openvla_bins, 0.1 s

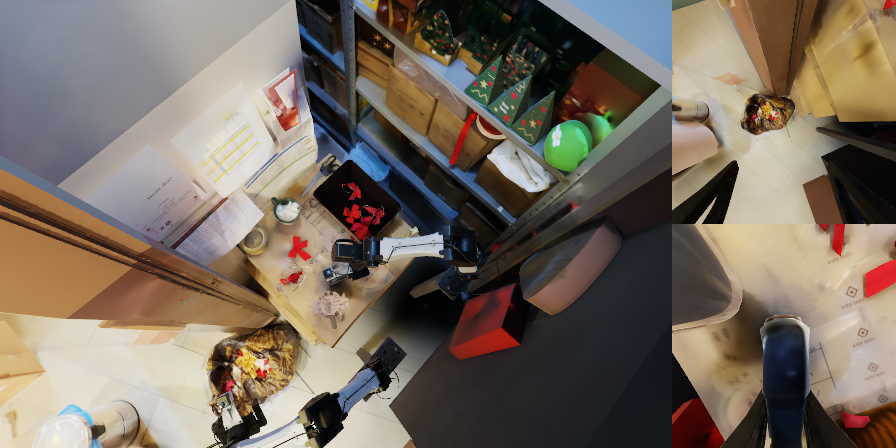R 40 161 1302, -28 38 88, -38 -89 26, 33. L -286 557 1121, -19 -21 96, 92 -39 10, 95. Camera 1351, 0 -27 -96

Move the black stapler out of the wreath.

129 128 128 128 128 128 0 128 128 128 128 128 128 255
